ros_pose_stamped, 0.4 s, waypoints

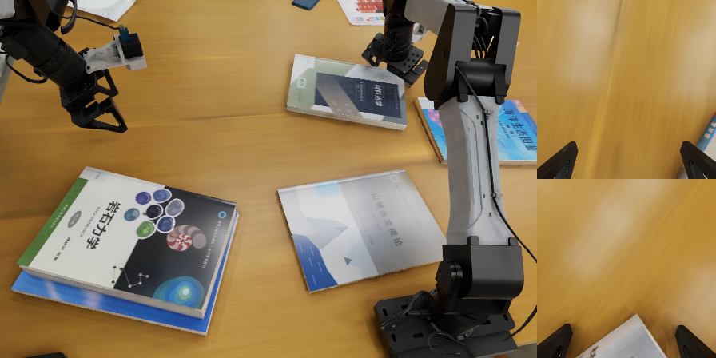R 567 -461 15, 25 -37 -89, -82 -58 1, 95. L 417 158 87, 8 -47 -88, -98 -20 1, 95. Camera -112 28 567, 58 -18 -80, -18 -98 9
right_pose: {position: {x: 0.5670, y: -0.4613, z: 0.0152}, orientation: {x: 0.865, y: -0.446, z: 0.203, w: 0.109}}
right_gripper: {position: 0.0946}
left_pose: {position: {x: 0.4174, y: 0.1581, z: 0.0873}, orientation: {x: 0.752, y: -0.612, z: 0.186, w: 0.161}}
left_gripper: {position: 0.0946}

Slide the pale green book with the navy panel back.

right_pose: {position: {x: 0.5606, y: -0.4476, z: 0.0233}, orientation: {x: 0.865, y: -0.445, z: 0.207, w: 0.108}}
left_pose: {position: {x: 0.4174, y: 0.1581, z: 0.0873}, orientation: {x: 0.751, y: -0.612, z: 0.186, w: 0.162}}
